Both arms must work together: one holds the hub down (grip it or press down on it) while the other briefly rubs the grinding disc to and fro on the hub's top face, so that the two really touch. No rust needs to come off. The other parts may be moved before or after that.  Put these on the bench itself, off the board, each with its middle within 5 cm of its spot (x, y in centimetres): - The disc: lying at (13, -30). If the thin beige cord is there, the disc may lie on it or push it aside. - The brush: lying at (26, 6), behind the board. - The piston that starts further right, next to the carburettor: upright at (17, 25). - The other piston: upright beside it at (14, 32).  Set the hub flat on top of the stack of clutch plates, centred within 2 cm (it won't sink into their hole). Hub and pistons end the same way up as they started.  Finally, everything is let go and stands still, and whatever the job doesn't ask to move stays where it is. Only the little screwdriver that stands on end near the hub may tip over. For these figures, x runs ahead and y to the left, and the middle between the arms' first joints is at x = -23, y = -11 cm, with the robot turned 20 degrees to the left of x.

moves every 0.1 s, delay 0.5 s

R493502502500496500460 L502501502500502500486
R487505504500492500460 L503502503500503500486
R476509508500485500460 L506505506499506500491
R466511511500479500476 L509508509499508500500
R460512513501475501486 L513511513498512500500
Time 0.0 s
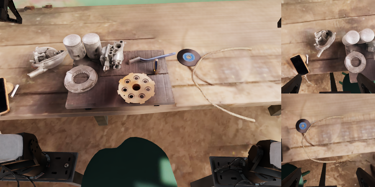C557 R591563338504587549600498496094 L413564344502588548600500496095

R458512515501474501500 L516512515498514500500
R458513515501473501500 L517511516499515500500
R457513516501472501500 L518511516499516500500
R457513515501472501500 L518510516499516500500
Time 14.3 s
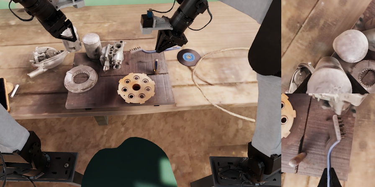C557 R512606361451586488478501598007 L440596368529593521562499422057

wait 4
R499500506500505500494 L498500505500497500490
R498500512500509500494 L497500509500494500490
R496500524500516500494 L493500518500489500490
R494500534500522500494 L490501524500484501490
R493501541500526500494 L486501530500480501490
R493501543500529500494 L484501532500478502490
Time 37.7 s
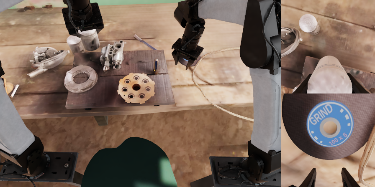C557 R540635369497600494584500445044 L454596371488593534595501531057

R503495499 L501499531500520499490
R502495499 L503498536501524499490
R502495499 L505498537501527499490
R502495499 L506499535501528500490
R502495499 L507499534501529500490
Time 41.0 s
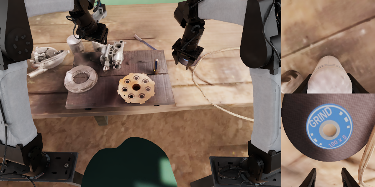C557 R540636369497600495584500445044 L454626395511593534594501466057

R499506501 L501505496
R499506500 L501505496
R500506500 L501506496
R500506500 L501505496
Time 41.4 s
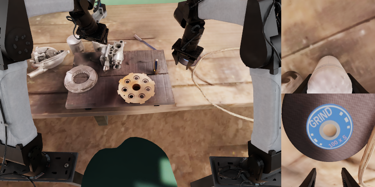C557 R540636369497600495584500445044 L454627396512593535594501466057

R501508500 L501505496
R501511499 L501505496
R502513502498500500540 L501505496498501499520
R504515505498500500540 L501505496498501499520
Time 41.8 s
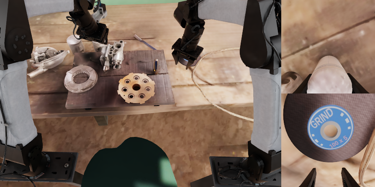C557 R540636370497600496584500445044 L454627396512593535594501466057

R507513511499500500531 L501505496498501500515
R509510516499500500511 L500503497
R510510518499499500506 L499491497
R511510518 L499479497
R512510516 L499464496
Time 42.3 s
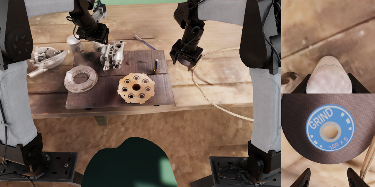C557 R540637370497600496584500445073 L455627396512593535594500465068

R511510515 L500451497
R511510513 L499446494
R509510509 L499458491
R509510509 L499459481501503504500
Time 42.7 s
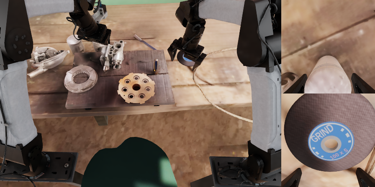C557 R542638374497600495583500444094 L455627395513593534594500465076

R510511511 L499456473503506507500
R510510512 L499451472506508509500
R510510513 L501448468509510511500
R510510512 L502452465510512513500
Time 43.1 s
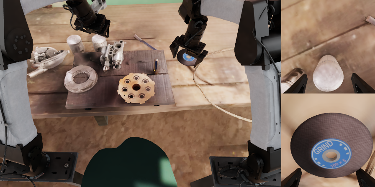C557 R544638377497600496583500444094 L455617397513593535594500465076

R509511510 L500462466509510513500
R508511507 L501467466511512515464
R506511505 L501472467512512516464
R505511504 L504477467515514518480
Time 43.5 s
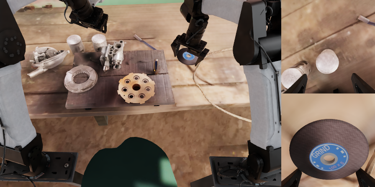C557 R546638380497600495583500445094 L455607392511592537592504460076

R505511503 L506477471517515518500
R505511503499500500488 L506479473519515518500
R505511503499500500488 L506481475520515517500
R505508503499500500489 L506482475520514517500
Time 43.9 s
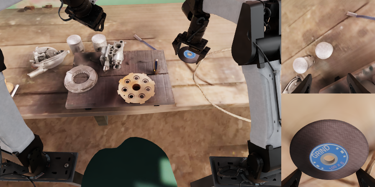C557 R547638382497600496583500445094 L457598380506590544583520448041

R504506504499499500490 L507482475520514517500
R504498504499499500490 L508482476521514516500
R504491504 L507482476521513516500
R500485506 L507482476521513516500
